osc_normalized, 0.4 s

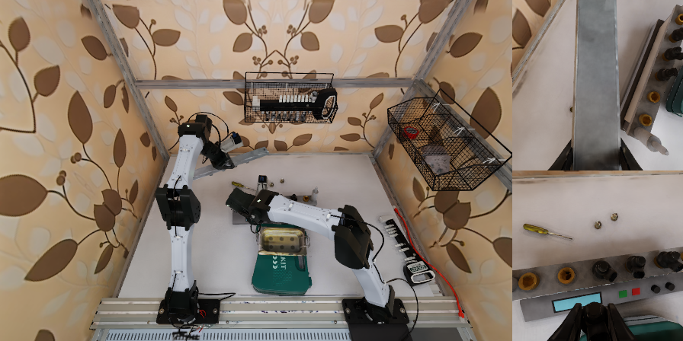R 338 52 153, 71 -16 -69, -16 -99 7, 26. L 482 186 223, 22 -52 -82, -91 -42 3, 38. Camera -144 71 879, 67 1 -75, 0 -100 -1

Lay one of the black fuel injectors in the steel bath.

[-0.199, -0.122, -0.037, 0.058, 0.453, 0.030, 1.00, 0.000, 0.000, 0.000, 0.000, 0.000, 0.000, 1.00]
